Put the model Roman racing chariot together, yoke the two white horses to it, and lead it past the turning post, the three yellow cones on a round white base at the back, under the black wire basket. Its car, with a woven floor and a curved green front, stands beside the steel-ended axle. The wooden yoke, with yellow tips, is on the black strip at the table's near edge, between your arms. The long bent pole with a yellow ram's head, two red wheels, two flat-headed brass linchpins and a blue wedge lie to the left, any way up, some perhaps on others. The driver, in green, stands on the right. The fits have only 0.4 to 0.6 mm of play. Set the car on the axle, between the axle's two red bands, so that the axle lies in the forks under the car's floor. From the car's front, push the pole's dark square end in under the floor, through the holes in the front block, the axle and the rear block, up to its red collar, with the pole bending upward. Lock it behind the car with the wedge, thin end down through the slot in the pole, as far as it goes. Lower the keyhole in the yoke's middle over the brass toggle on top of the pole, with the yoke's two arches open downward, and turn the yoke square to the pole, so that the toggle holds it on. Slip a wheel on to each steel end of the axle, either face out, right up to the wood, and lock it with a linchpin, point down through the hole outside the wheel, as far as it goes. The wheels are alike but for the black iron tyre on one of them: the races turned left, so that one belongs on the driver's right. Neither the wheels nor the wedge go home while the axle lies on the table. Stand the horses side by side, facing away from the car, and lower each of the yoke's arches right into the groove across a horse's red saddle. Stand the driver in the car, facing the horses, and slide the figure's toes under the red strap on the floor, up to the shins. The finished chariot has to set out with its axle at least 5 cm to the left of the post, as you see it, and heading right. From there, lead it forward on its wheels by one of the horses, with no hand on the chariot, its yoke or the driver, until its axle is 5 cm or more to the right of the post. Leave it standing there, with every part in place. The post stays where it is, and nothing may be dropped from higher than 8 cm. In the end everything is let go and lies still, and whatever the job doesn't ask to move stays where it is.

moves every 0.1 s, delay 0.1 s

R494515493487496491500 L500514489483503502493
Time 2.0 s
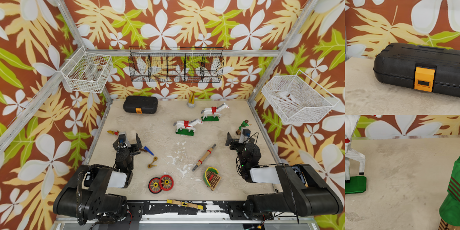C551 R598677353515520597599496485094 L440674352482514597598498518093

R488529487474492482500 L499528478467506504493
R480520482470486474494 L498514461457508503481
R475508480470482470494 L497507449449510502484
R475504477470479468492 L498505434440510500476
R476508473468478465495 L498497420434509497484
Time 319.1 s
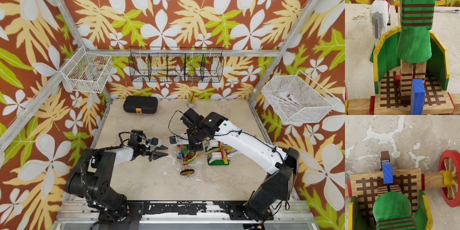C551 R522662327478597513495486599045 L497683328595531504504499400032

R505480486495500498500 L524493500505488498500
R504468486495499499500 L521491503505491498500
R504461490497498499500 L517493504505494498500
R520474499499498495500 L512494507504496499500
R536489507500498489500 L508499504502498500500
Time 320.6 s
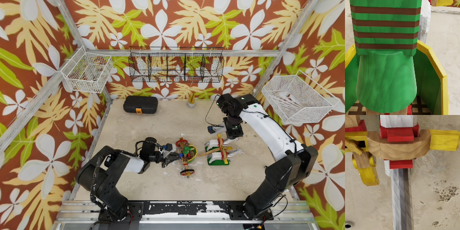C551 R580658339526596505501495600045 L513687324594533509511497401016

R499506502495500501500 L514494508503499499500
R494503500497499502500 L513494507503499499500
R492502500497499502500 L512494507503499498500
R492501500497499502500 L512494507503499498500
R492501500497499502500 L512494507503499498500
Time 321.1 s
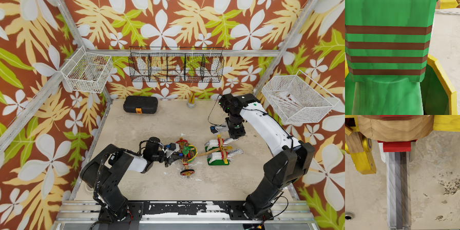C551 R584659340529596502501498600045 L517687324594533510511498401013

R492502499497500503500 L513493507503499499500
R493502498498500503500 L512494506503500499500
R494502498 L511494506503500499500
R495501498 L508495506
R496501499 L506495505
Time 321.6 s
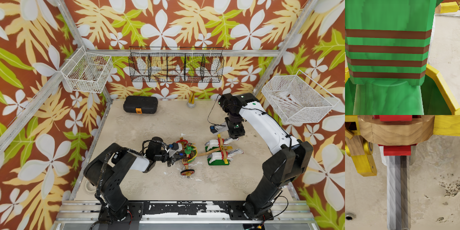C551 R583659340528596500501499600045 L520687325594532509511498401013

R497500500 L499496504502500499507
R498500500 L493496502502501499507
L487496501502501499513
L483497499502502499509
L479496496503502499506
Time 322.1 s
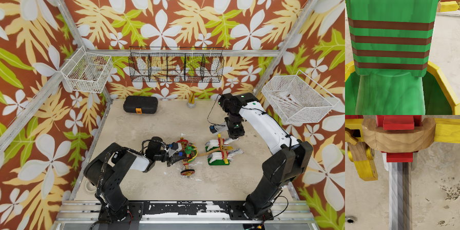C551 R583659340527596500501500600045 L519687325594532509510497401026

L476496494503502500500
L474497491502503500500
L473498490502505500500
L471497490501507500500
L470497490501510500500
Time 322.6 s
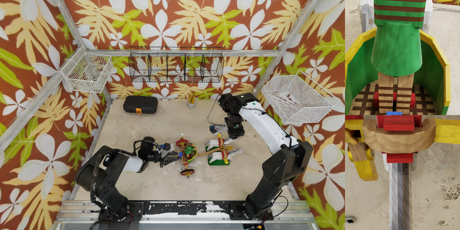C551 R582659340527596500501500600045 L509688324594533509511496401029

L469492494501511499500
L470486499501511497500
L477480508504508496500
L484478513506504496500
L492483506505503497500
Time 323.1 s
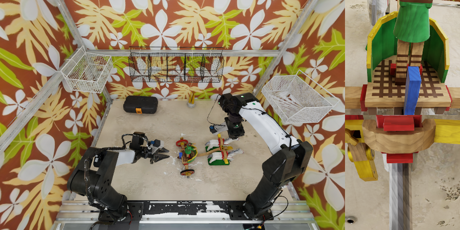C551 R582659340527596500501500600045 L497686328594534504505496400029

L497488502504503497500
L499490499504503498500
L499490500504502498500
L499490502504502498500
L500489502504501498500
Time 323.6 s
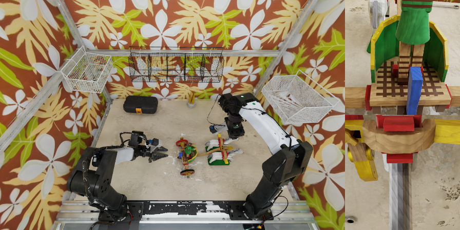C551 R582659340527596500501500600045 L496685328594533502504496400029

L500490502504501498500
L500492501503501498500
L500496501
hold
hold
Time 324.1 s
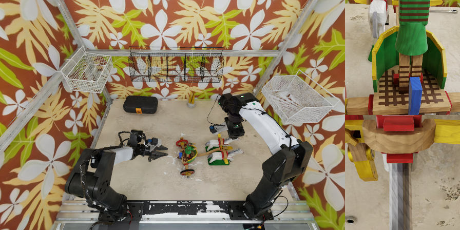C551 R582659340527596500501500600045 L496682329595531502503500400029

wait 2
R497509503502501500500
R495518506504503501500
R495522506504503501500
R497518507504502501500
R499513507505501501500
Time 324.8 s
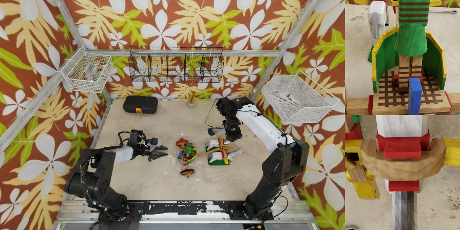C551 R582666340527596498503501600045 L496682329595531502502500400029

R501511506504501501500
R502511505504500501500
R503509505504500501500
R504507502503500501500
R505503500502500501500
